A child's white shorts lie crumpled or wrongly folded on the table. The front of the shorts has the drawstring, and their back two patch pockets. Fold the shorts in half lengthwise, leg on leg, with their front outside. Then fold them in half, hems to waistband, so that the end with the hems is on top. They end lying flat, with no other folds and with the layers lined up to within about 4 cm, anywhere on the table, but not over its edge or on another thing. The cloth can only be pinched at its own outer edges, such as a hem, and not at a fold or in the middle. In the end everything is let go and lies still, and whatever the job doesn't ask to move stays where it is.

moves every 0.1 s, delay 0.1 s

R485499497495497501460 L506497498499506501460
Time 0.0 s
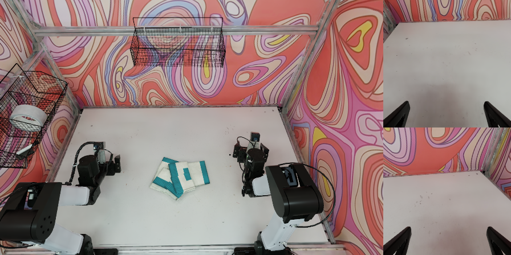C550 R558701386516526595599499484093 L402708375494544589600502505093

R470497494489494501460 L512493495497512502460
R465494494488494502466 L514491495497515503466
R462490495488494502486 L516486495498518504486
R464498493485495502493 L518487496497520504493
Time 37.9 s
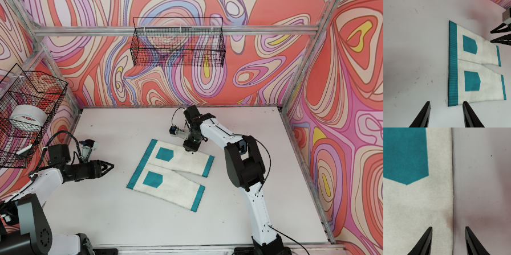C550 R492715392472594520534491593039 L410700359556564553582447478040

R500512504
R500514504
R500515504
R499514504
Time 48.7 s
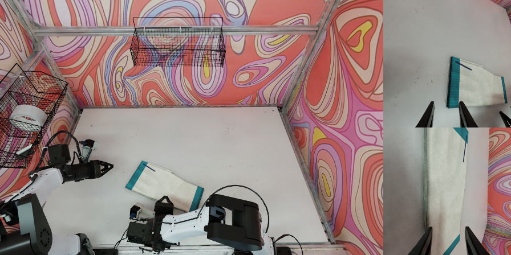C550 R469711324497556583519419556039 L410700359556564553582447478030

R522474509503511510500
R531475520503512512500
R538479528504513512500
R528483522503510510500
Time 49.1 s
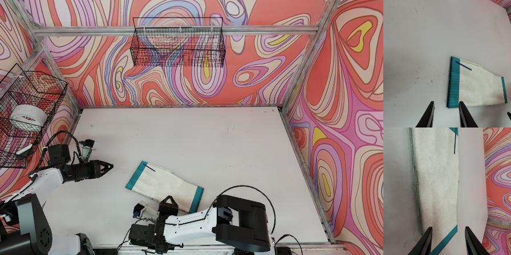C550 R476708325501555584528419552039 L410700359556564553582447478030

R522485520504509511500
R523486521504509513500
R530486525504510513500
R533484529505511515500
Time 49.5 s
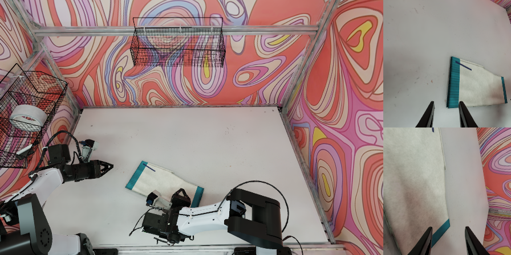C550 R486707332506553585538420547039 L410700359556564553582447478030

R530484529506511516500
R524485524506509514500
R522486524506509513500 L513502495499500503500
R522486525506509513500 L527503490498501506500
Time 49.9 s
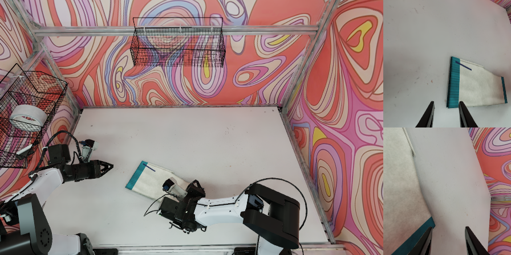C550 R498706340512551585552424538039 L410700359556564553582447478030

R524486525506509513500 L536505486497501509500
R525486525506509513500 L536509485496499511500
R524486525506509514500 L531513487496496512500
R523487525505508514500 L527515489496495512500
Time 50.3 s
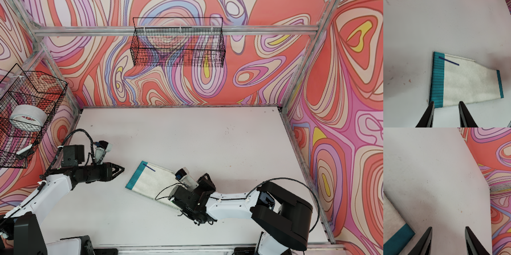C550 R509705347518548586563427527039 L424698354556568548583452471030

R523488525505508514500 L526515490496494512500
R521489525505507514500 L526515491497493513500
R519489525505506514500 L525515492497493513500
R520489526505506515500 L525513492498492513500
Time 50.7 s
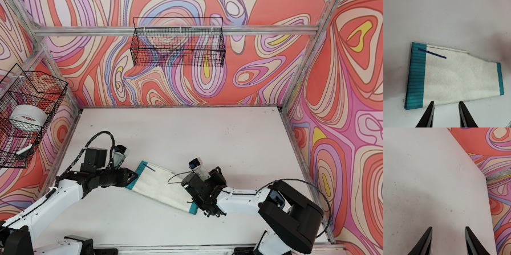C550 R520704355526546585572432515039 L438701348550575543586460469030

R520488526505506515500 L524511493499492513500
R519488526506505515500 L524508495499492513500
R519488526506505515500 L526505498500492513500
R520488527506505515500 L527502500500492513500
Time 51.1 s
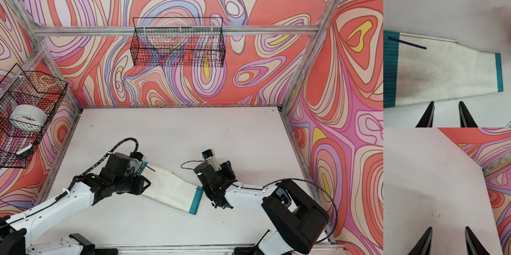C550 R530703362532546583579439503039 L451703341544581539589468467030

R519487527507505514500 L527502498500492513500
R519487528507505514500 L526504497500492514500
R519488529507505514500 L526505495500492514500
R519489530507505514500 L526506495500493514500
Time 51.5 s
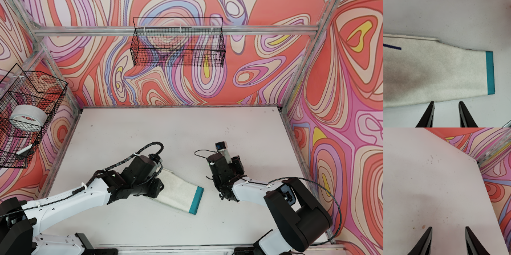C550 R541703369537546580584447492039 L464702338536585537591476466030

R518490532507505514500 L526505494500493515500
R517488535509505515500 L527505494500494515500
R516486535509505515500 L525506494501494515500
R518486536510506515500 L524511494501495515500
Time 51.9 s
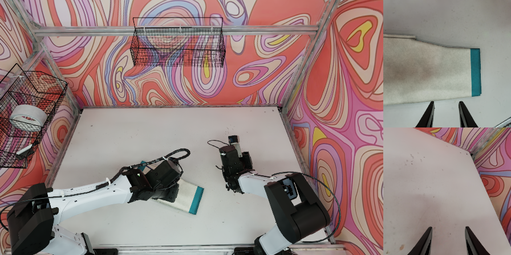C550 R551704375542548577587454481039 L478702333528589535592484465030

R519486536510506515500 L522516494501495515500
R519487535510506515500 L520519494501495515500
R509488526509503512500 L508515498502495512500
R498487519508499509500 L503516500502495511500
